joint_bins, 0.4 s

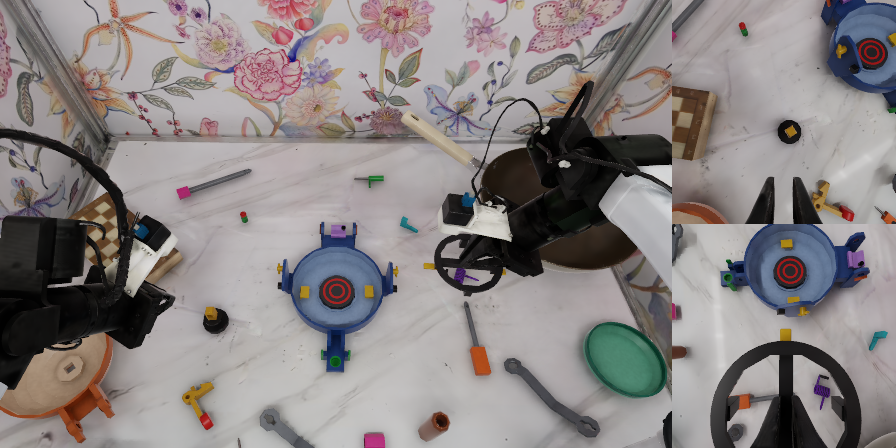R joints 4 95 88 -78 -30 -79, 306 -198 191, 5 50 -87, 100 -10 0, 9. L joints -3 58 52 -53 15 22, 249 246 173, 49 -29 -82, -49 -87 1, 14. Camera 8 8 696, 58 -1 -81, 0 -100 1

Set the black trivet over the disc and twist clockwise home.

155 148 151 127 128 132 0 128 128 128 128 128 128 38
